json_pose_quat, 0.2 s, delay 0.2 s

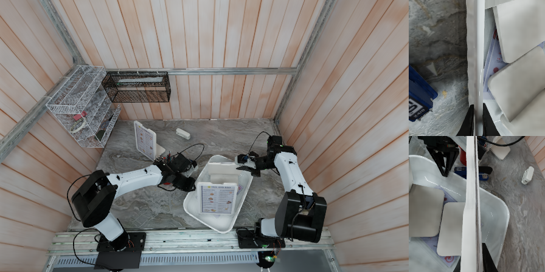R 268 -222 179, 22 74 -63, 97 -8 24, 14. L 215 -3 63, 1 -48 -88, -46 -78 43, 10. Camera -119 -61 883, 63 0 -77, -2 -100 -1
{"right": {"position": [0.268, -0.222, 0.179], "rotation": [0.201, -0.629, -0.649, -0.379], "gripper": 0.014}, "left": {"position": [0.215, -0.003, 0.063], "rotation": [0.241, 0.941, -0.228, 0.063], "gripper": 0.010}}

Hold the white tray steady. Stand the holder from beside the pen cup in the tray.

{"right": {"position": [0.269, -0.220, 0.175], "rotation": [0.199, -0.619, -0.649, -0.395], "gripper": 0.000}, "left": {"gripper": 0.004}}
